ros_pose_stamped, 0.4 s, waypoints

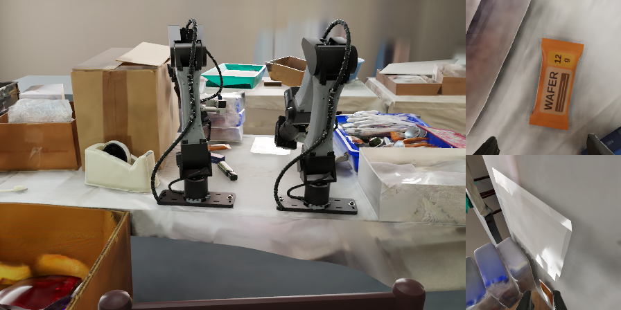R 334 -54 59, 74 30 -60, -64 4 -77, 18. L 381 202 56, 19 -31 -93, -88 -48 -2, 72. Camera -990 -52 517, 93 10 -36, 11 -99 0
right_pose: {position: {x: 0.3335, y: -0.0545, z: 0.0585}, orientation: {x: -0.664, y: 0.599, z: -0.195, w: 0.403}}
right_gripper: {position: 0.0184}
left_pose: {position: {x: 0.3811, y: 0.2021, z: 0.0562}, orientation: {x: 0.846, y: -0.501, z: 0.162, w: 0.086}}
left_gripper: {position: 0.0722}

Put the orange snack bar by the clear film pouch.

right_pose: {position: {x: 0.3497, y: -0.0609, z: 0.0176}, orientation: {x: -0.669, y: 0.595, z: -0.218, w: 0.388}}
right_gripper: {position: 0.0180}
left_pose: {position: {x: 0.3712, y: 0.1865, z: 0.0157}, orientation: {x: 0.843, y: -0.503, z: 0.162, w: 0.102}}
left_gripper: {position: 0.0719}
